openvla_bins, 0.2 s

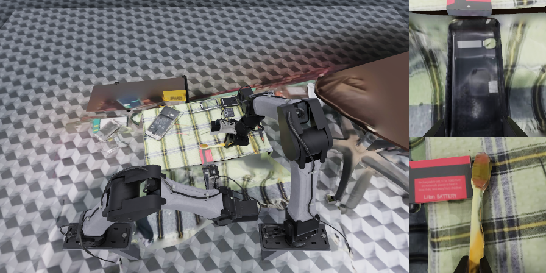R 85 30 957, -48 57 66, -9 -78 61, 11. L 33 200 876, -8 -10 99, 99 -14 7, 53. Camera 846, -2 -53 -85

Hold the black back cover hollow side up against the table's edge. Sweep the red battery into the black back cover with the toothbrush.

129 130 127 129 129 127 0 126 126 129 128 128 128 104
